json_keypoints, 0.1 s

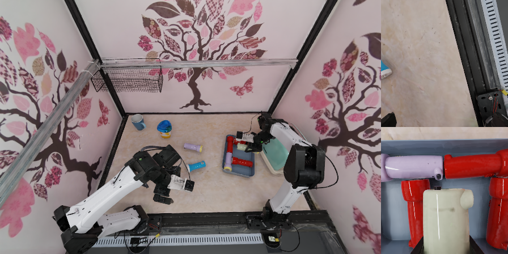R 349 -271 116, 10 32 -94, 96 -29 0, 37. L 95 132 219, -4 -33 -94, -96 28 -6, 93. Camera -125 66 879, 64 -1 -76, -2 -100 0
{"right": {"points": [337.1, -309.6, 229.5, 321.4, -262.7, 116.4, 376.4, -279.3, 116.5]}, "left": {"points": [99.1, 170.8, 331.9, 40.6, 147.4, 215.1, 149.1, 115.6, 222.1]}}

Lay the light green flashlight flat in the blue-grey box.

{"right": {"points": [342.0, -302.5, 192.9, 336.1, -259.1, 79.8, 369.8, -269.3, 79.6]}, "left": {"points": [99.0, 170.9, 331.9, 40.0, 147.7, 215.1, 149.4, 115.6, 222.1]}}
